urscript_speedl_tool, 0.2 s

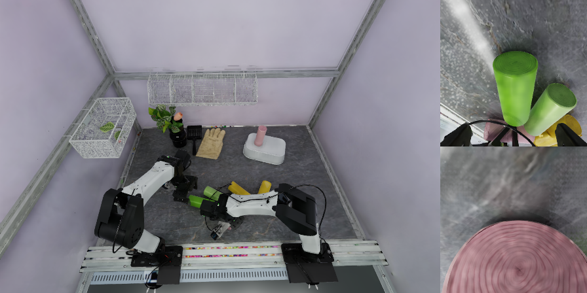R 63 851 267, 22 95 22, -71 0 70, 43. L -130 777 341, 29 95 -9, 27 1 96, 75. Camera 870, 0 78 63, 100 0 0

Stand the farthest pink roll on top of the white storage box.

speedl(in_tool([-0.019, -0.005, -0.066, 0.00, 0.00, 0.00]), a=5) # right
rq_move(255) # right
speedl(in_tool([0.000, 0.000, 0.000, 0.00, 0.00, 0.00]), a=5) # left
rq_move(48) # left
